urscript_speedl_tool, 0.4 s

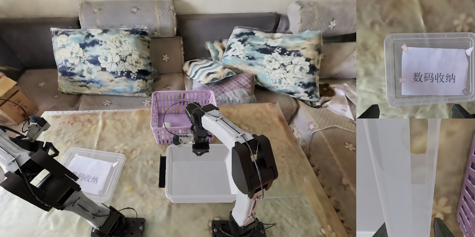R 90 723 398, -1 100 -2, -1 2 100, 45. L -495 610 327, 14 92 36, 98 -8 -18, 78. Camera 819, 0 78 62, 100 0 0

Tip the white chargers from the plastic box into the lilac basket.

speedl(in_tool([0.001, 0.004, -0.116, -0.14, 0.04, 0.03]), a=5) # right
rq_move(130) # right
speedl(in_tool([0.000, 0.000, 0.000, 0.00, 0.00, 0.00]), a=5) # left
rq_move(38) # left
